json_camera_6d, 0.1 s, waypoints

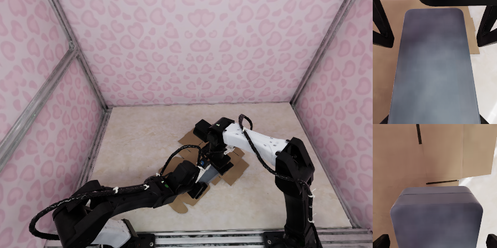R 120 178 847, 3 66 75, 64 57 -52, 92. L 58 231 826, 56 7 82, 65 58 -49, 69. Camera 866, -2 -64 -76
{"right": {"position": [0.120, 0.178, 0.847], "rotation": [0.769, -0.497, 0.403, 0.639, 0.568, -0.518], "gripper": 0.092}, "left": {"position": [0.058, 0.231, 0.826], "rotation": [0.508, -0.815, -0.280, 0.652, 0.576, -0.493], "gripper": 0.069}}

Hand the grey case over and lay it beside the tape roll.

{"right": {"position": [0.129, 0.140, 0.818], "rotation": [0.771, -0.495, 0.402, 0.637, 0.569, -0.520], "gripper": 0.093}, "left": {"position": [0.045, 0.229, 0.811], "rotation": [0.478, -0.820, -0.315, 0.653, 0.572, -0.496], "gripper": 0.028}}
